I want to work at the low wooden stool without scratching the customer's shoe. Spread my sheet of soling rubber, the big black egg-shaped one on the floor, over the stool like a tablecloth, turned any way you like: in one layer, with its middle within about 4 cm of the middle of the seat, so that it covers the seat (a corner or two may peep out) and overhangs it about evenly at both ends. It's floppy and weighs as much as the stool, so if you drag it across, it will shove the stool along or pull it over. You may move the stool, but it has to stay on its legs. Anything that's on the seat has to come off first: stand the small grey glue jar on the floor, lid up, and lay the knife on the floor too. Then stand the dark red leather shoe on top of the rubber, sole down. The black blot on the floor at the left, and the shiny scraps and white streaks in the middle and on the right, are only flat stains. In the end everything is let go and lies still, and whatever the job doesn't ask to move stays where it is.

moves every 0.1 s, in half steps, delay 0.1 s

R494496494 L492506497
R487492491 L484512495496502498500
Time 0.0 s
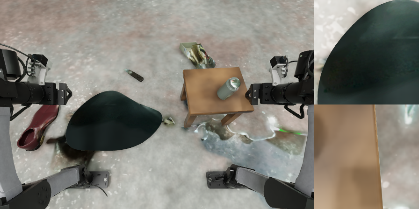C565 R597627318501589546600500498092 L415622323504589545600497496092

R471478486500502502500 L465526488494504496493
R453466481498506504500 L455538485492508493493
R441456488500510506500 L453550481487512491491
R440458496502516506500 L457550483489518489494
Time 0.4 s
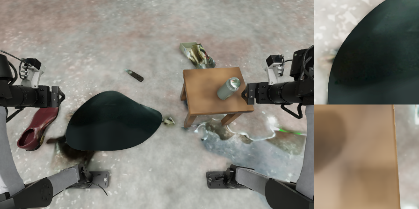C565 R589623318498588547600502500092 L405627321503591541600497500083

R442472508498520506494 L461550482489522487492
R443482516496522506494 L461552480489522485494
R449486525496524504500 L461552478491522485492
R454490529494522504500 L464552476489522483494
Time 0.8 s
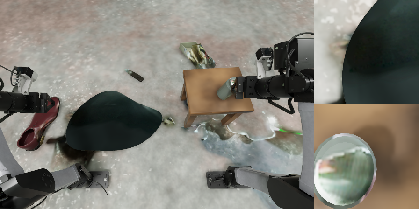C565 R577620321496588547600506497087 L394635318507593535600494496073

R469492522494522502500 L464552474491522483492
R481494515496518500500 L466552474491522483494
R496494500498514498500 L468552472491520481492
R506492494500510498500 L468552474491520481494
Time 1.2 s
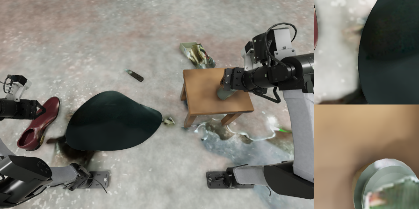C565 R571620326497589545599508491087 L384643315512595530599490492063

R510492493500508496500 L468552474491518481492
R508492494500506496500 L468552472491518479494
R508492494500504496500 L468548472493518478492
R506494496 L468546472493518478494
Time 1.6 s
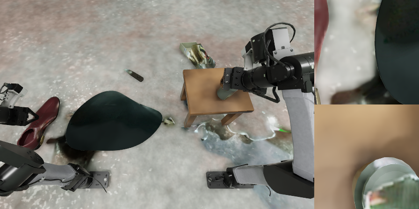C565 R572619326498589545599508489087 L375651312517596524598486488054

R506496496 L468540474495516480492
R504498498 L466536476495516482495
L464534474495514482495
L462536472493514482500
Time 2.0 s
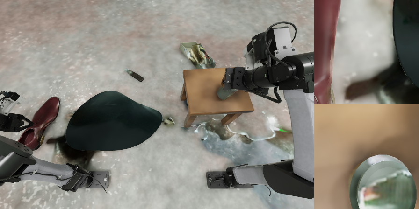C565 R573619325500590545599506487087 L364662308524595519596479483044

L464538470491514483500
L472534468491514483500
L486524471491512483500
L494516470491510483500
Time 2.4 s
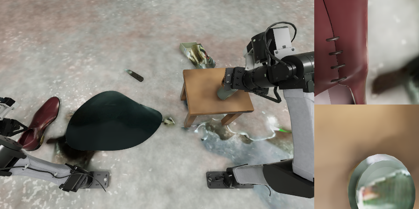C565 R573619325500590544599506487087 L355669306527595516595477479043

L500512472491508483500
L502512474491508483500
L506510474491506483500
L510508475491506483500
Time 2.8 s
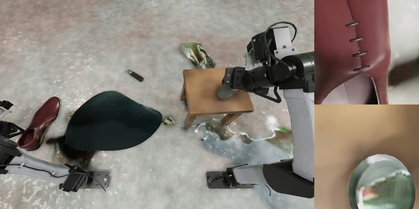C565 R573619325500590544599506487087 L351672304528595514594476477043

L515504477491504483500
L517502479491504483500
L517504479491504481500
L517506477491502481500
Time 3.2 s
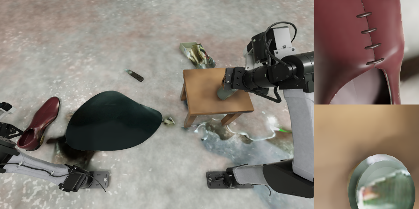C565 R573619325500590544599506487087 L349674303528595513594475476043

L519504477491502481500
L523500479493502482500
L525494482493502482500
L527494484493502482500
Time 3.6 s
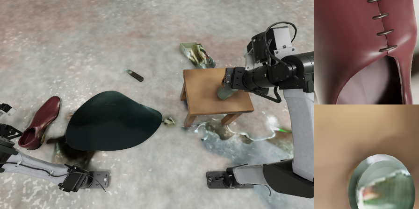C565 R573619325500590544599506487087 L347675303529595512593474475043

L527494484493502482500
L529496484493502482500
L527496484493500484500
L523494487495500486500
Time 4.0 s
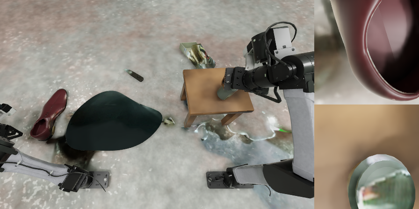C565 R573619325500590544599506487087 L349675302532594510592471475043

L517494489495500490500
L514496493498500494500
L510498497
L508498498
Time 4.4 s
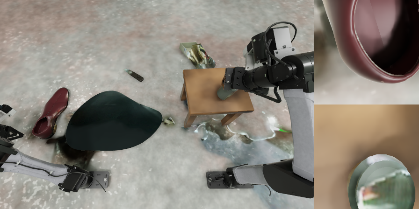C565 R573619325500590544599506487087 L350675301535593509591468475043

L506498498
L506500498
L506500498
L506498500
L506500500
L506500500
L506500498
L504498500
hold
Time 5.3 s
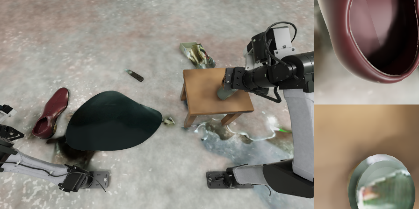C565 R573619325500590544599506487087 L351675301536593509591467476043

L500496500
hold
R502508506496500500500 L509496509500498498500
R507518512492500499500 L517496519500496498500
R509542517484500497500 L534498538498488494500
R511562521476500496500 L552498557498484494500
R511576519474500496500 L559496574498480494500
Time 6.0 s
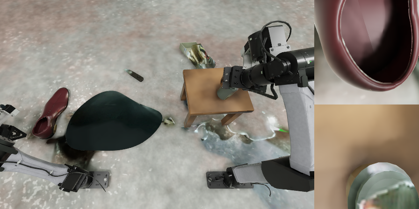C565 R573621327501591541599505487087 L354676302539592506590463478043

R509586517472498498500 L555494583502476498500
R507576512478498497500 L543514577506476502500
R505558514486498499500 L534538570510478505500
R503540510492498501500 L520558561513482509500
